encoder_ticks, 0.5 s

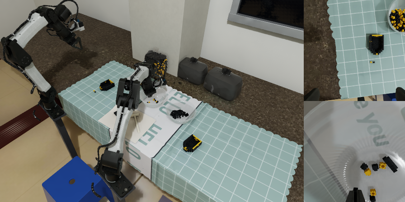R joints 30 147 134 -64 4 54, 484 -50 42, 24 5 -97, -40 -91 -14, 4. L joints 14 77 98 -84 7 11, 274 356 310, 46 -1 -89, 2 -100 2, 94. Camera -197 -759 921, 51 52 -69, 71 -70 0
2388,3715,3572,1323,2099,2658,4,2203,2929,3159,1092,2126,2170,94

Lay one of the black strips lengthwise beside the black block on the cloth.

2465,3465,3340,1414,2100,2370,0,2203,2929,3159,1092,2126,2170,94
